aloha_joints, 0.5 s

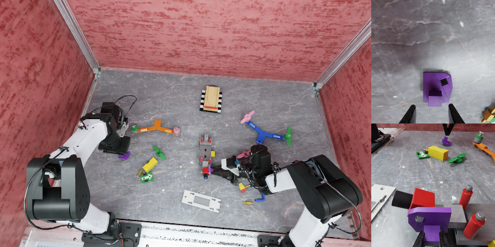R joints 22 113 28 48 -64 -35, 243 -47 36, -1 96 -27, 100 1 2, 15. L joints 5 98 62 -55 0 9, 287 332 51, -1 2 -100, -7 -100 -2, 35. Camera 25 54 827, 47 3 -88, 8 -100 1
[0.089, 1.705, 1.091, -0.964, -0.004, 0.162, 0.36, 0.377, 1.977, 0.487, 0.844, -1.122, -0.610, 0.16]

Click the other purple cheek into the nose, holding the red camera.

[0.082, 1.747, 1.043, -0.919, -0.005, 0.182, 0.35, 0.377, 1.977, 0.487, 0.844, -1.122, -0.610, 0.00]
